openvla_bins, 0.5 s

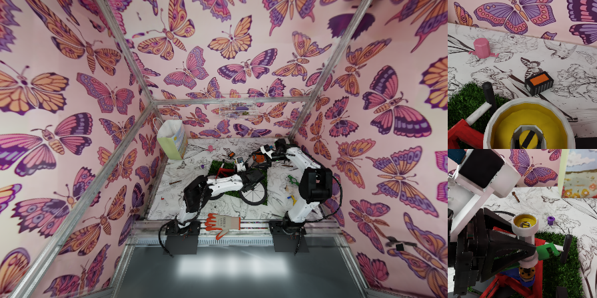R 194 68 784, -97 17 19, -1 -77 63, 93. L 85 109 826, -26 -48 84, 96 -24 16, 22. Camera 883, -2 -64 -77

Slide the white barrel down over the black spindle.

128 128 128 128 128 128 255 127 114 111 137 129 127 0
